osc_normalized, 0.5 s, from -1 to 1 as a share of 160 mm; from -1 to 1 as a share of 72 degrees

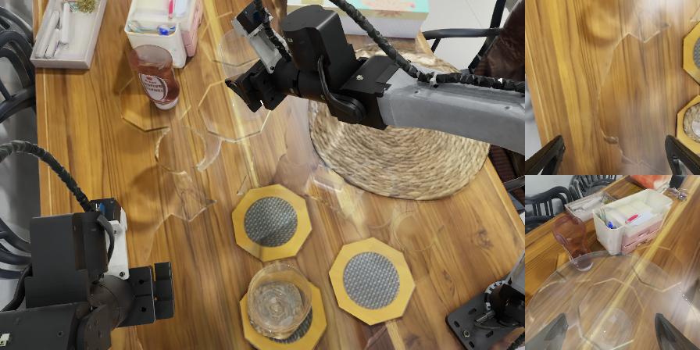R 525 -129 158, 81 28 -52, 33 -94 0, 82. L 301 182 149, 31 -12 -94, -40 -92 -1, 93. Camera 138 71 714, 34 -20 -92, -51 -86 0

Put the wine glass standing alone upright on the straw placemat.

[-0.052, -0.228, 0.000, 0.001, -0.001, -0.059, -0.63, 0.000, 0.000, 0.000, 0.000, 0.000, 0.000, -0.99]
